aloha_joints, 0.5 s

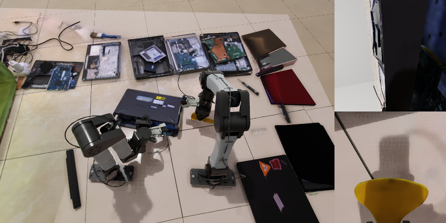R joints 6 108 76 -71 -7 -70, 284 -180 66, -23 9 -97, 94 -24 -25, 27. L joints -52 93 4 68 -48 75, 265 94 74, 97 -3 -25, -25 4 -97, 2. Camera -163 -34 882, 50 2 -87, 5 -100 0
[-0.912, 1.630, 0.065, 1.182, -0.846, 1.313, 0.02, 0.106, 1.883, 1.334, -1.248, -0.113, -1.222, 0.29]

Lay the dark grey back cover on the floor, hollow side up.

[-0.867, 1.258, 0.175, 0.728, -0.787, 1.327, 0.00, -0.086, 1.658, 1.067, -1.118, -0.079, -1.109, 0.00]
